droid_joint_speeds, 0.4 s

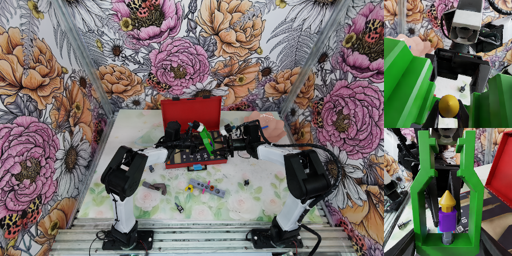R joints 13 103 57 11 -70 -20, 353 -60 174, 5 98 -19, 97 -10 -22, 76. L joints -26 110 62 31 60 -5, 356 -33 188, 5 -99 -15, -94 -10 32, 21. Camera -137 54 881, 65 -1 -76, -1 -100 1

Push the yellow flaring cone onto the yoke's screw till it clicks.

[0.00, 0.00, 0.00, 0.01, 0.01, 0.02, 0.62, -0.05, 0.09, -0.08, 0.18, -0.05, -0.03, 1.00]
